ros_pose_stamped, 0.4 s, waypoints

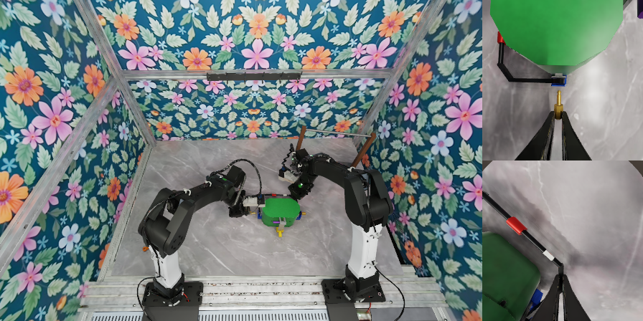R 359 -165 36, -4 18 -98, 67 -73 -17, 6. L 282 45 56, -3 -48 -88, -100 4 1, 11. Camera -114 71 888, 63 0 -78, -2 -100 -1
right_pose: {position: {x: 0.3587, y: -0.1654, z: 0.0362}, orientation: {x: -0.929, y: -0.359, z: -0.013, w: 0.094}}
right_gripper: {position: 0.0055}
left_pose: {position: {x: 0.2821, y: 0.0446, z: 0.0564}, orientation: {x: 0.672, y: -0.698, z: 0.169, w: 0.183}}
left_gripper: {position: 0.0111}

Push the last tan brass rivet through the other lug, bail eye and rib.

right_pose: {position: {x: 0.3585, y: -0.1653, z: 0.0354}, orientation: {x: -0.929, y: -0.357, z: -0.011, w: 0.096}}
right_gripper: {position: 0.0000}
left_pose: {position: {x: 0.2846, y: 0.0408, z: 0.0577}, orientation: {x: 0.671, y: -0.698, z: 0.169, w: 0.183}}
left_gripper: {position: 0.0000}
